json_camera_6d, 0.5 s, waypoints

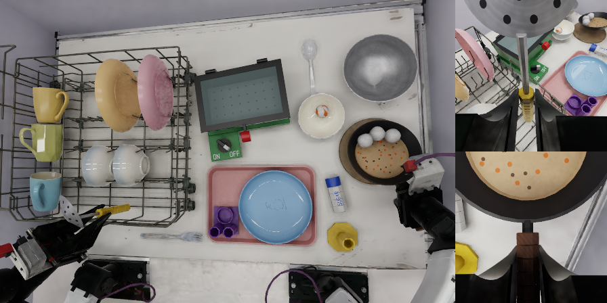R 409 113 712, -1 -38 92, 96 -28 -11, 19. L -252 123 596, 71 -70 5, 70 69 -19, 16. Camera 876, -19 -8 -98
{"right": {"position": [0.409, 0.113, 0.712], "rotation": [-0.296, -0.882, -0.365, 0.955, -0.276, -0.108], "gripper": 0.019}, "left": {"position": [-0.252, 0.123, 0.596], "rotation": [-0.097, -0.167, -0.981, 0.699, 0.691, -0.186], "gripper": 0.016}}

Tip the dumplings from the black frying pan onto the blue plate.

{"right": {"position": [0.395, 0.117, 0.714], "rotation": [-0.220, -0.818, -0.532, 0.972, -0.134, -0.195], "gripper": 0.000}, "left": {"position": [-0.252, 0.123, 0.596], "rotation": [-0.097, -0.167, -0.981, 0.699, 0.690, -0.187], "gripper": 0.000}}
